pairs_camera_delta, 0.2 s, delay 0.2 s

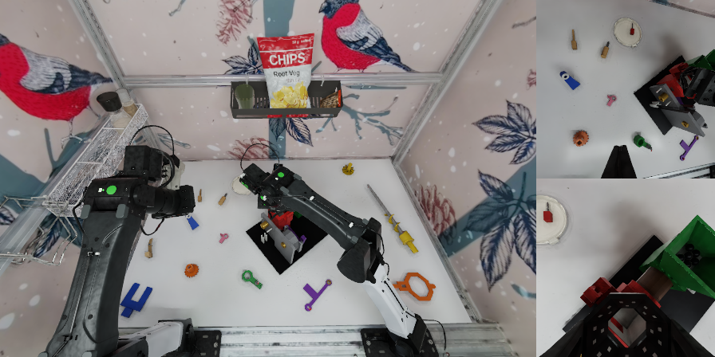R 36 77 773, 14 17 97, 99 6 -15, 74. L -209 68 599, 22 17 96, 97 -18 -19, 0. Camera 798, -1 -65 -76

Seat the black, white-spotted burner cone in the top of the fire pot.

R: position x=-1 y=+12 z=+13 rotation rx=-1.6 ry=+0.9 rz=-1.4 grip=-41 | L: position x=+0 y=+0 z=+0 rotation rx=+0.0 ry=+0.1 rz=+0.0
